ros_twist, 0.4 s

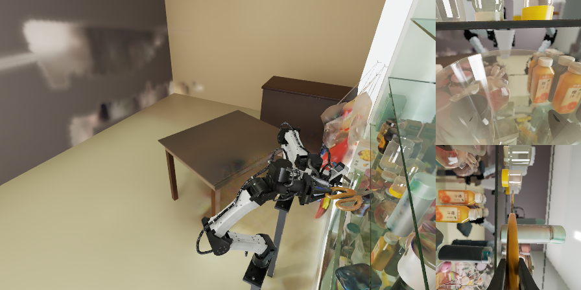R 175 -151 562, 94 34 -5, 4 3 100, 13. L 271 62 433, 100 -5 -5, -5 -100 -1, 79. Camera 129 -884 1160, -39 74 -54, 89 46 0

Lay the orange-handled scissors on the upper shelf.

right_twist: {linear: {x: 0.075, y: 0.035, z: 0.018}, angular: {x: 0.00, y: -0.01, z: -0.23}}
right_gripper: {position: 0.000}
left_twist: {linear: {x: 0.094, y: -0.041, z: -0.060}, angular: {x: 0.00, y: 0.00, z: 0.08}}
left_gripper: {position: 0.068}
